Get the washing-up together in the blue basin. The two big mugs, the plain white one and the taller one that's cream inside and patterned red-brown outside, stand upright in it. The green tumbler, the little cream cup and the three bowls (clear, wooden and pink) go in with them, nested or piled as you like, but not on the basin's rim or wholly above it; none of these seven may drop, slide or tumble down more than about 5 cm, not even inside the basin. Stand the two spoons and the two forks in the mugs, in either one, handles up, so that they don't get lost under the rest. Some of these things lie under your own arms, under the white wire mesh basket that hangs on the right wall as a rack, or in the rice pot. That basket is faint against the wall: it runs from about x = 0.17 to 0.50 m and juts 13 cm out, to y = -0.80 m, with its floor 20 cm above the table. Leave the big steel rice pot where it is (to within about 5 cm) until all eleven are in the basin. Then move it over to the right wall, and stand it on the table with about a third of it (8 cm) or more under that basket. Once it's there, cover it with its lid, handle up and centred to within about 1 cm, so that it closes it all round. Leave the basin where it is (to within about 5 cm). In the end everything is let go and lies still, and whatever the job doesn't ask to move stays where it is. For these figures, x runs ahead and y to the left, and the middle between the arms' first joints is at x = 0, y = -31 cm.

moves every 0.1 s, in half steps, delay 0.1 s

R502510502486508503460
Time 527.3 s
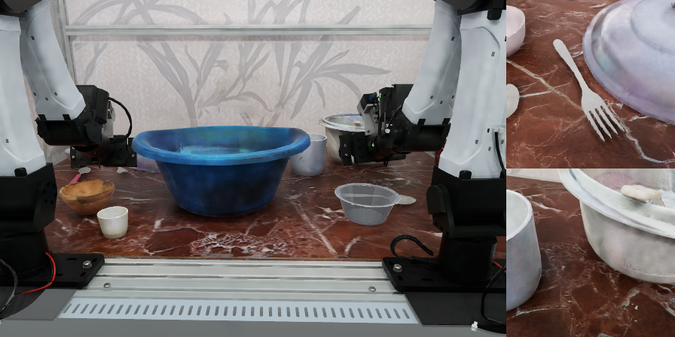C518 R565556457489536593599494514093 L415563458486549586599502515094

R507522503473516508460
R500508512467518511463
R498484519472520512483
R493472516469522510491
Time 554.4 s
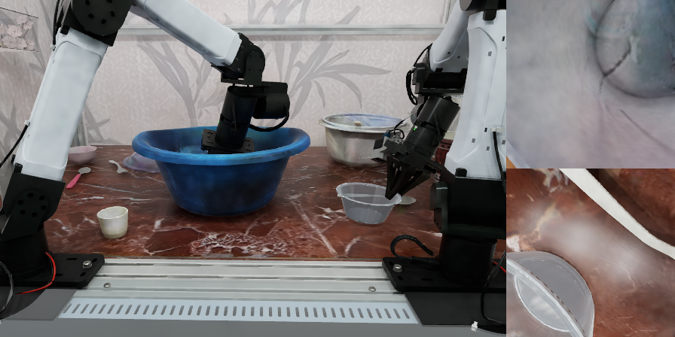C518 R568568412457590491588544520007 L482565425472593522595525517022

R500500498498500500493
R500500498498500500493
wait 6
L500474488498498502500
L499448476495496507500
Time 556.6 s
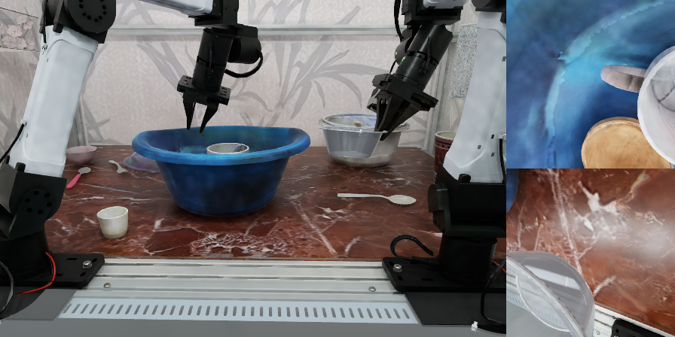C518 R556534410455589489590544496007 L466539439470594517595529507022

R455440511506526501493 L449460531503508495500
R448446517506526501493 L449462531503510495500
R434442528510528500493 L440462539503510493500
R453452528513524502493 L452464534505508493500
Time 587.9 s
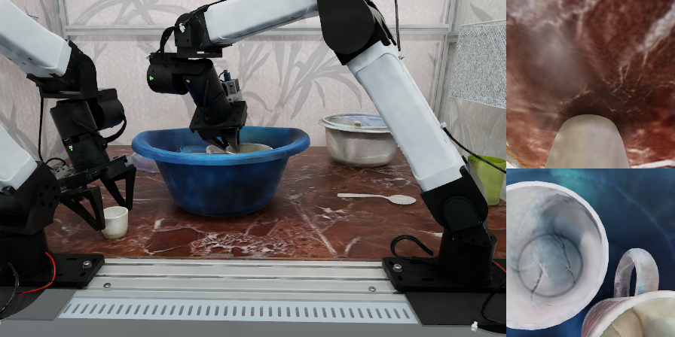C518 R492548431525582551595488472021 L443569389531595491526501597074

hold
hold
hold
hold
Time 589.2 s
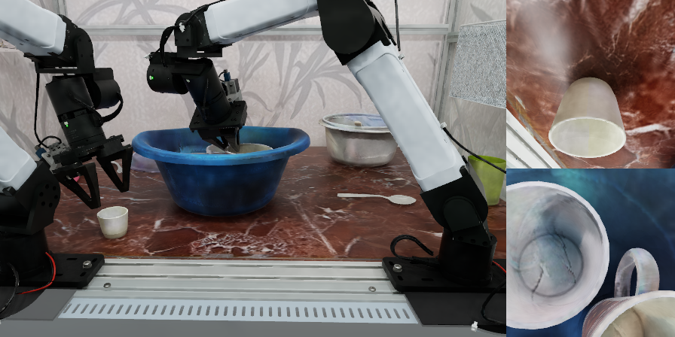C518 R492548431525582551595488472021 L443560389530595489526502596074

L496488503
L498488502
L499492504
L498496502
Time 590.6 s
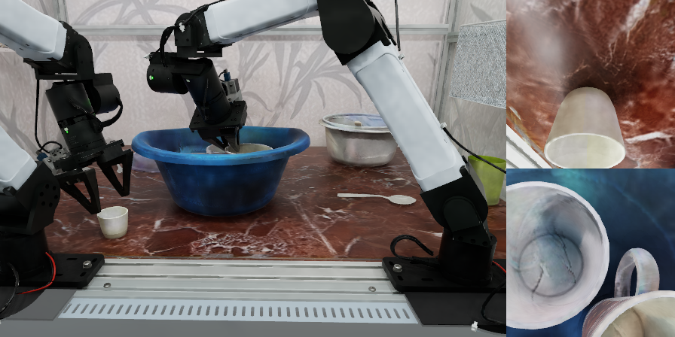C518 R492548431525582551595488472021 L443563390531595491528500596074

L505532497
L505530495
L505530495
L505530493496498501500
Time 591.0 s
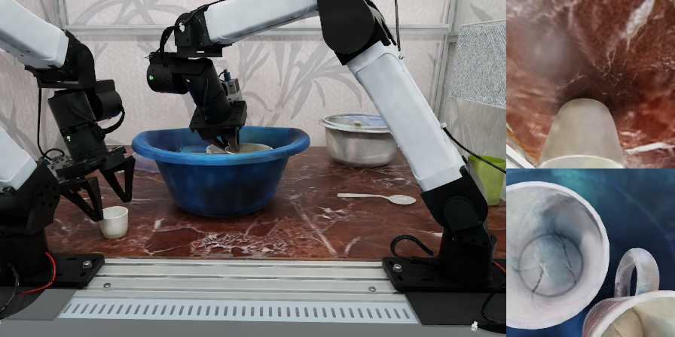C518 R492548431525582551595488472021 L443566390531595492528499596074

L505526493
L503522493
L503516495
L501514494
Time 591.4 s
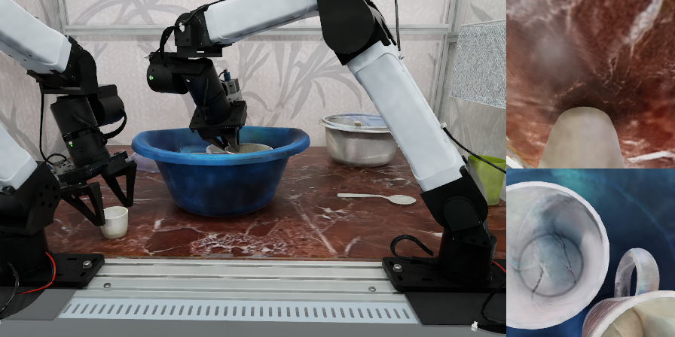C518 R492548431525582551595488472021 L443568390531595491528500596074

L501514494
L500514492
L501510494
L501506496
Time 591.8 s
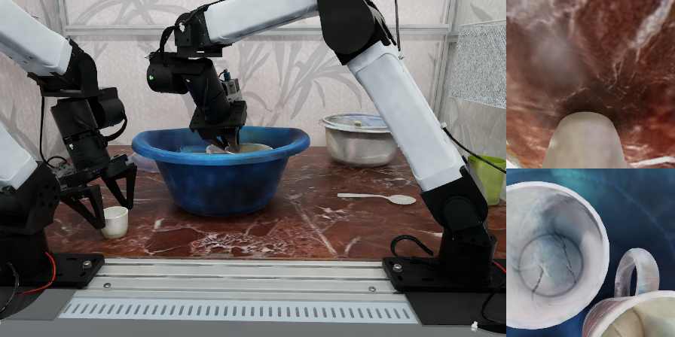C518 R492548431525582551595488472021 L443569389530595490527501596074

hold
hold
hold
hold
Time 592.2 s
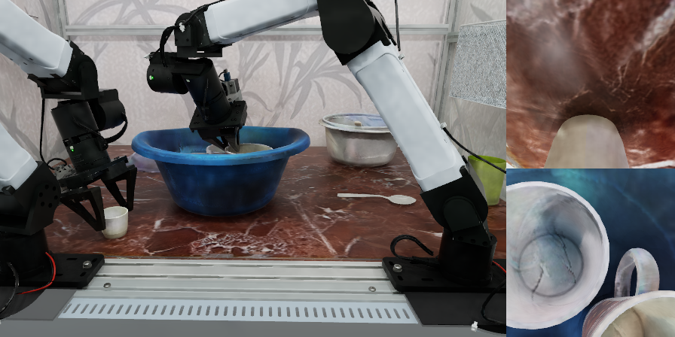C518 R492548431525582551595488472021 L444570389530595491527501596074

L495476497
L491452494496502501500
L490432500498502500500
L489422508502502500500
L490446502
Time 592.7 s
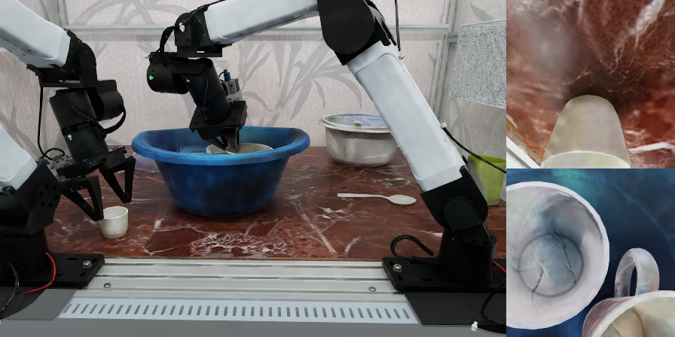C518 R492548431525582551595488472021 L443562390531595491526501597074

L492470491
L494486489
L495488495
L496488499
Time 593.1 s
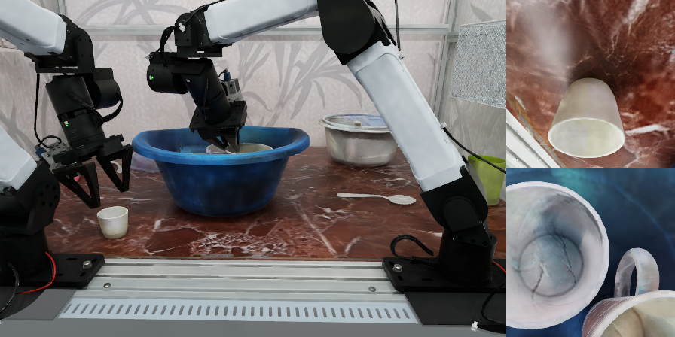C518 R492548431525582551595488472021 L442560389530595489526503596074

L498488500
L498488502
L498492502
L498496502
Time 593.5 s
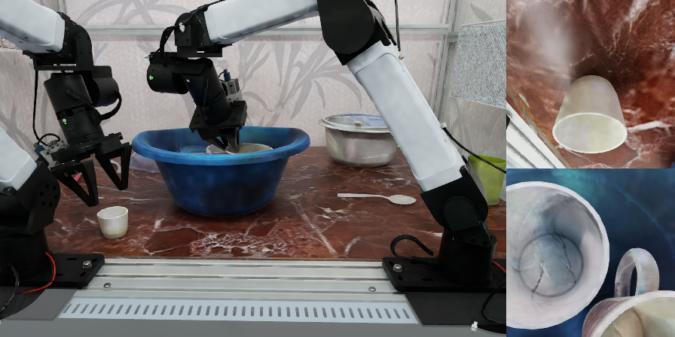C518 R492548431525582551595488472021 L442559389530595490527502596074

hold
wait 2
L505518503502498500500
L507532505
L509544506
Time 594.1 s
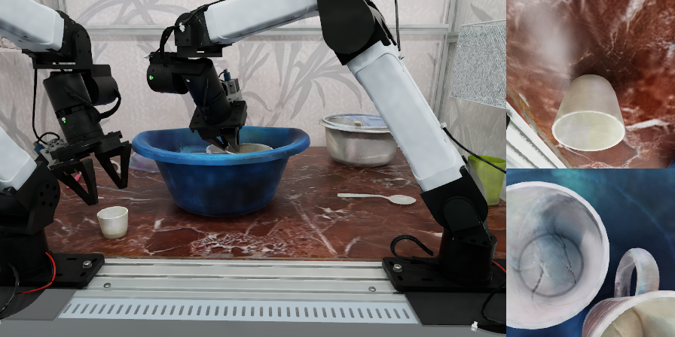C518 R492548431525582551595488472021 L442559390530595491528501596074

L507542505502496500500
L507538503
L506534501
L506532499
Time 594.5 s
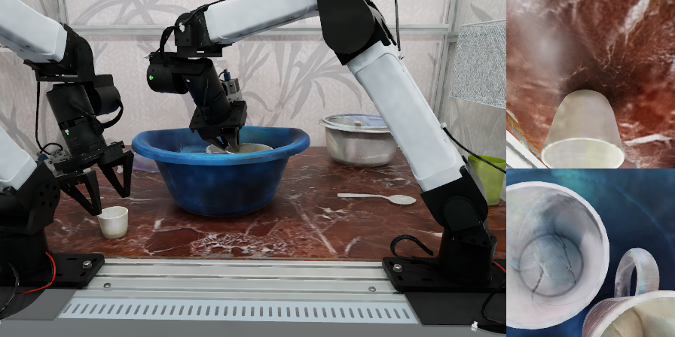C518 R492548431525582551595488472021 L443564390531595491527500596074

L505530497498498500500
L505530497
L505530495
L505528493
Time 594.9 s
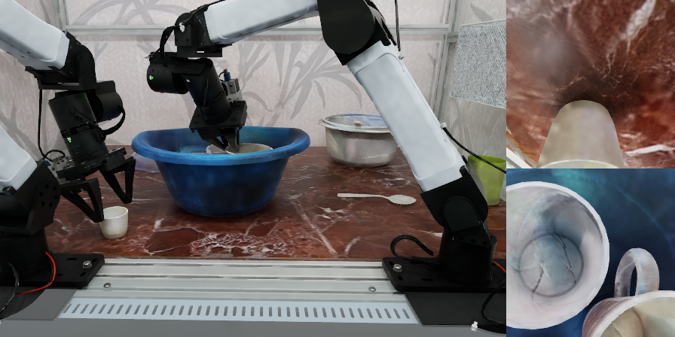C518 R492548431525582551595488472021 L443567390531595491528500596074

L503522495
L501516496
L501514496
L501514494
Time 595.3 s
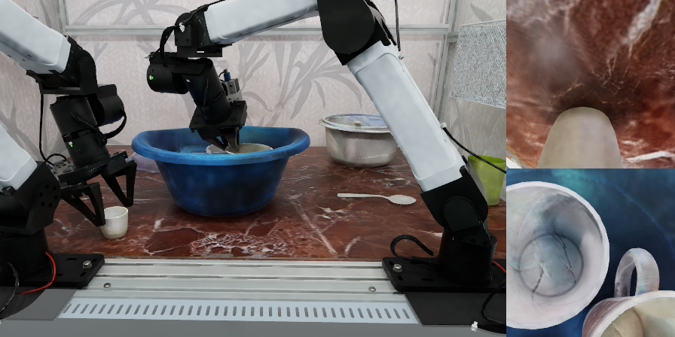C518 R492548431525582551595488472021 L443568390531595492528499596074

L501514494
L501512494
L501506496
hold
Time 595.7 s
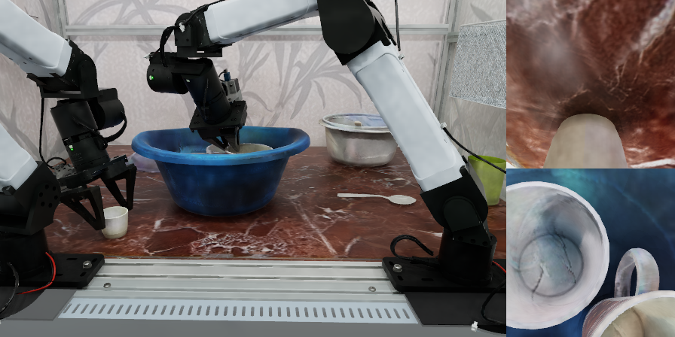C518 R492548431525582551595488472021 L443569389531595491527501596074

hold
hold
hold
L495476497498502500500
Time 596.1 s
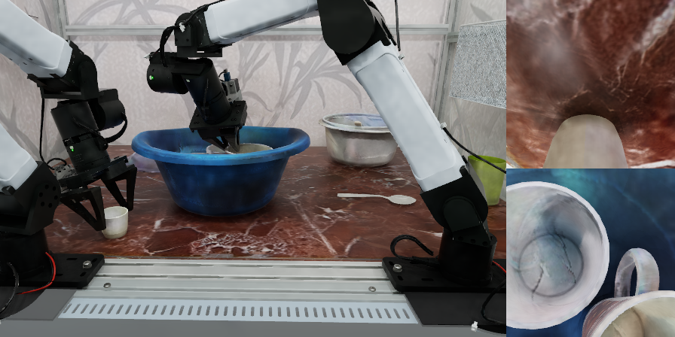C518 R492548431525582551595488472021 L444569389531595491526501596074

L491452494496502501500
L490432500
L489422508502502500500
L490446500
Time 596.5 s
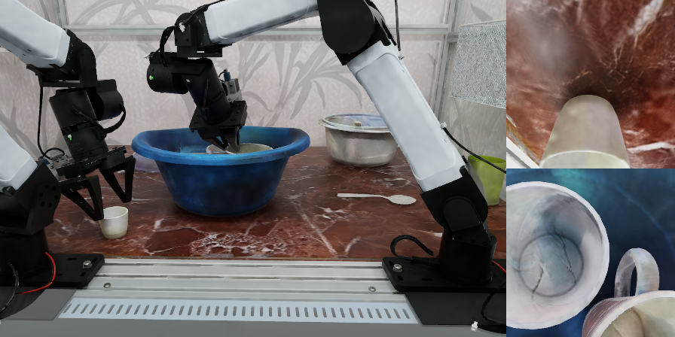C518 R492548431525582551595488472021 L443562391531595491526501597074

L492470491
L494486489
L495490495
L496490499
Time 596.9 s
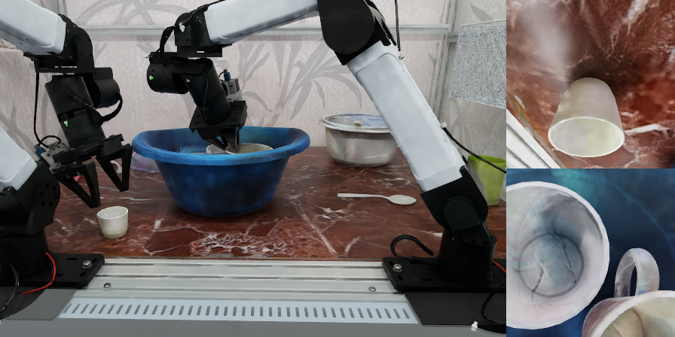C518 R492548431525582551595488472021 L442560389530595490526502597074

L496490501
L498490502
L501492504
L500494502
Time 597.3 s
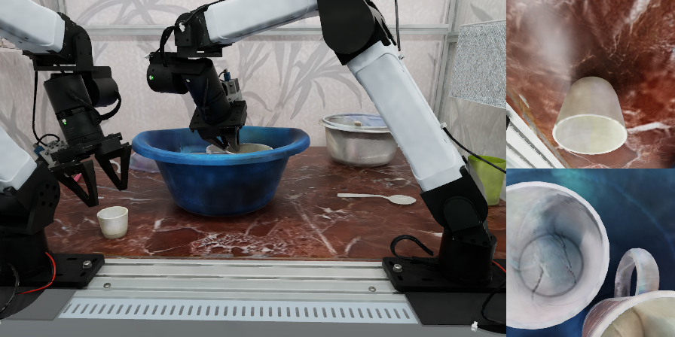C518 R492548431525582551595488472021 L442559389530595490527502596074

hold
hold
hold
hold
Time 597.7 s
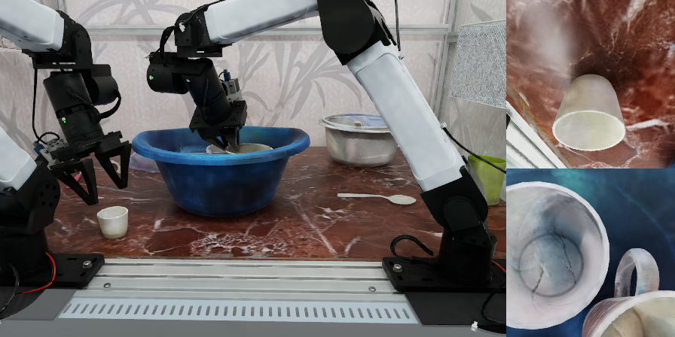C518 R492548431525582551595488472021 L442558389530595490527501596074

L501518504502498500500
L504534507
L504544507
L505544505502498500500
L507538503
L506534501
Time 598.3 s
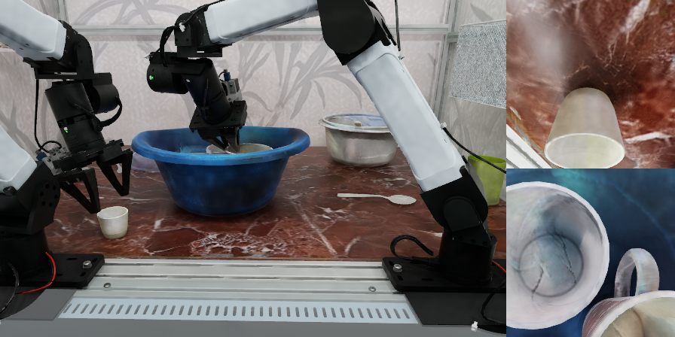C518 R492548431525582551595488472021 L442563390531595491527500596074

L506532499
L507530496498498500500
L507530494
L507530493
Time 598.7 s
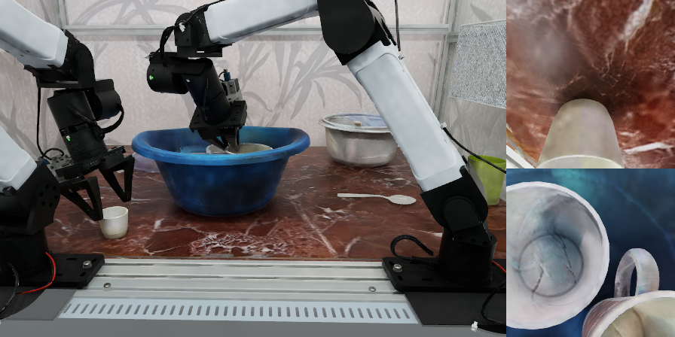C518 R492548431525582551595488472021 L443566390531595492528499596074

L505528493
L503522495
L501518496
L501514496
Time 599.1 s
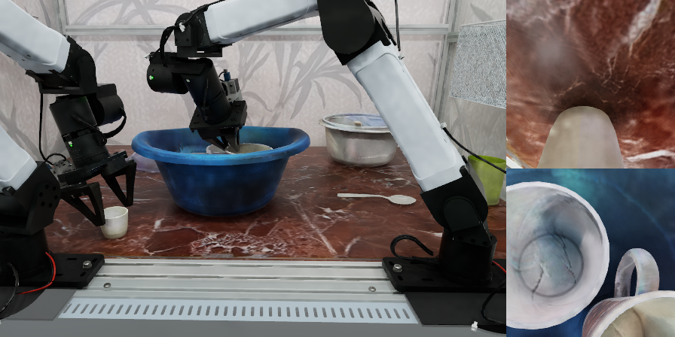C518 R492548431525582551595489472021 L443568390531595493528499596074

L501514494494498501500
L500514492494498501500
L500514492494498501500
L501512494
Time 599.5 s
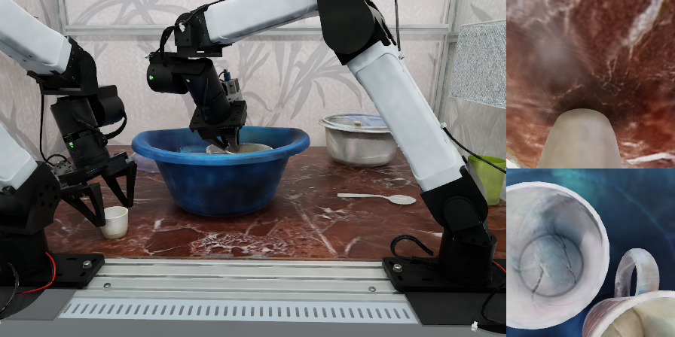C518 R492548431525582551595489472021 L443569390531595491528500596074

L501508496
hold
hold
hold
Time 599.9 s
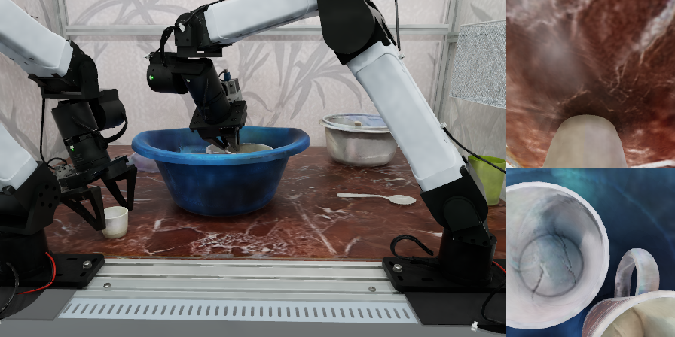C518 R492548431525582551595489472021 L444569389530595491527501596074

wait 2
L493476495
L485454495496504501500
L482434502500502500500
L480424512
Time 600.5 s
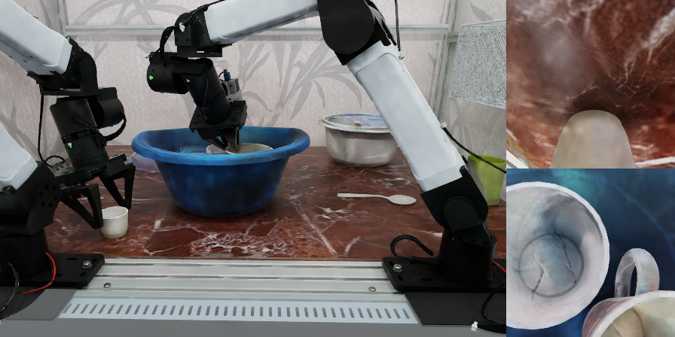C518 R492548431525582551595489472021 L442566389530595490526502597074

L486446503
L491468494
L494486489
L495488495
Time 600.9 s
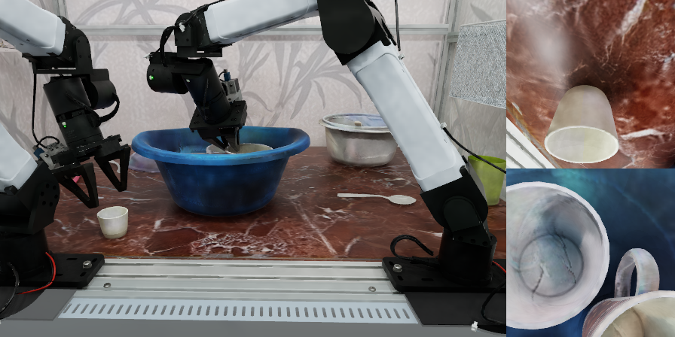C518 R492548431525582551595489472021 L441560390530595489526502596074

L496488499
L496488501
L498488502
L499492504
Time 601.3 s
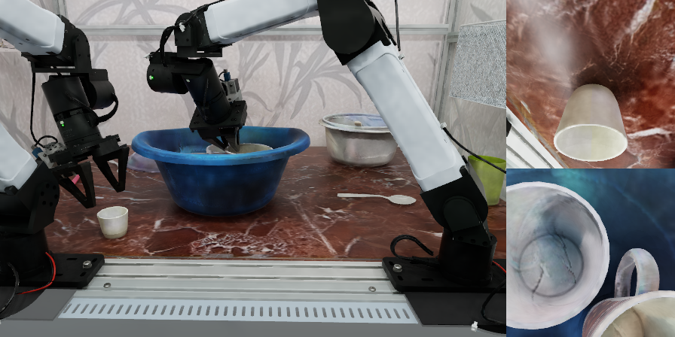C518 R492548431525582551595489472021 L441559390530595489527502596074

L498496502
hold
hold
hold
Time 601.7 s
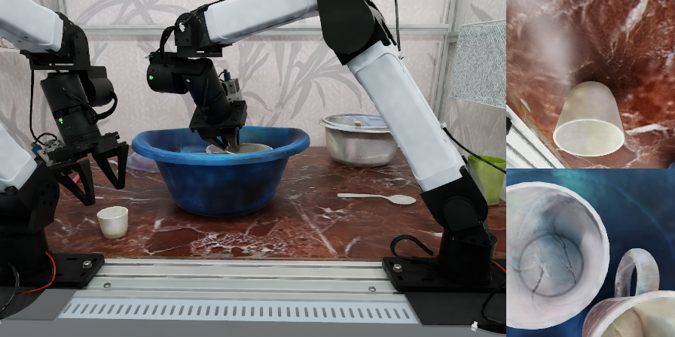C518 R492548431525582551595489472021 L441559390530595489528502596074

hold
L505518503502498500500
L509532504
L513542503504496499500
L513542502
L511536502
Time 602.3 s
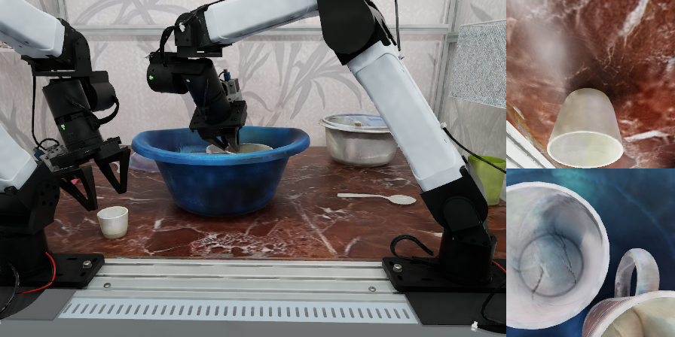C518 R492548431525582551595489472021 L441563390530595490528501596074

L509530502
L508530498498496500500
L507530496
L507530494
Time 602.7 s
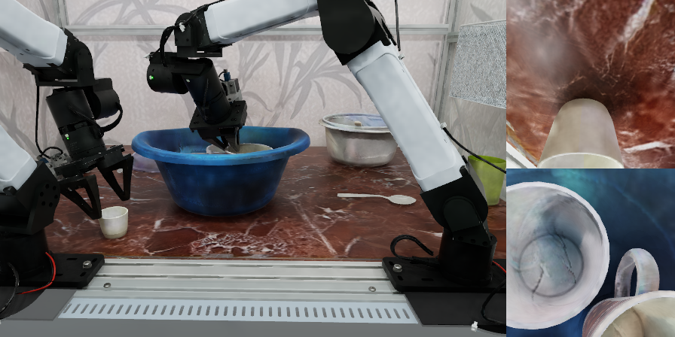C518 R492548431525582551595489472021 L442565390531595492527499596074

L507530493
L506528491
L505522493
L503516495
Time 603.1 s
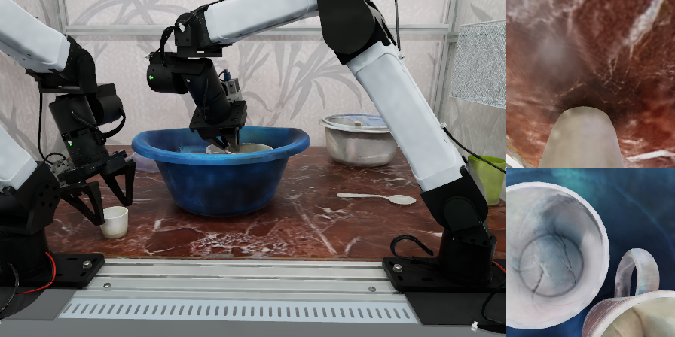C518 R492548431525582551595489472021 L443568390531595492527500596074

L501514496
L501514494
L501514494
L501512494
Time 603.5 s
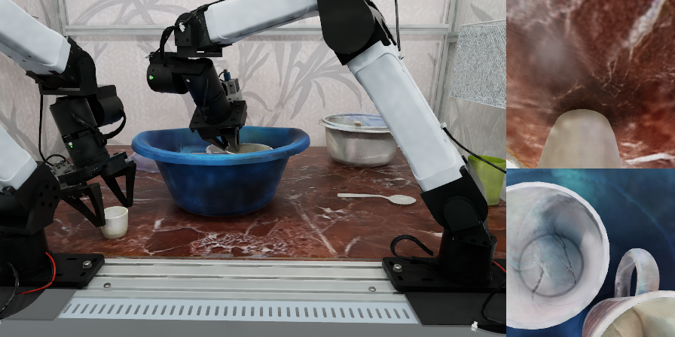C518 R492548431525582551595489472021 L443569390531595492527500596074

L501506496
hold
hold
hold
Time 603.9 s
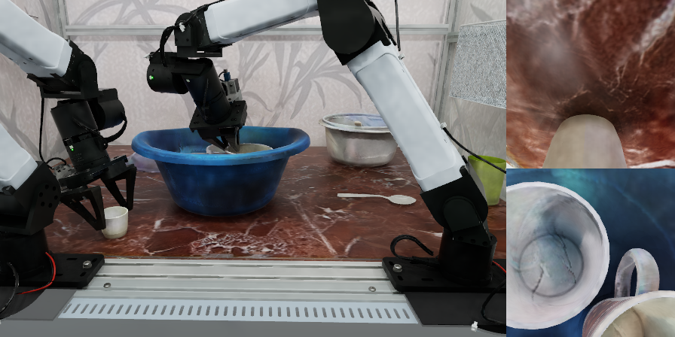C518 R492548431525582551595489472021 L443569389531595491526501597074

hold
L491478498498504500500
L485454495496506501500
L482434502498504500500
L482426510502502500500
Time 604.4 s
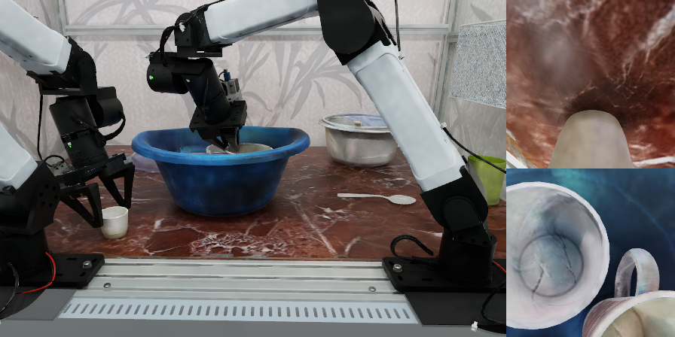C518 R492548431525582551595489472021 L442565390530595490526502597074

L486448501
L490470492
L494486489498506500500
L495488495
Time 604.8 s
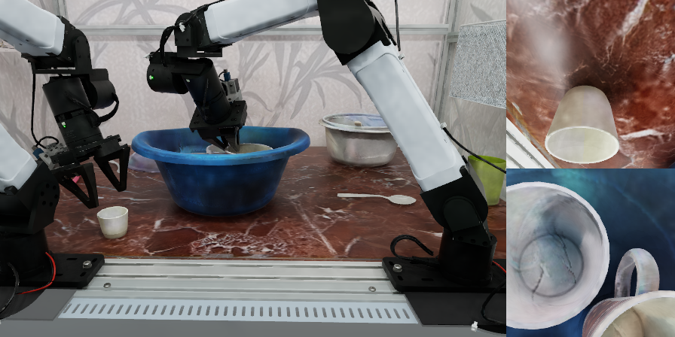C518 R492548431525582551595489472021 L441560390530595490526502597074

L496488499
L496488501
L496488503
L499492504
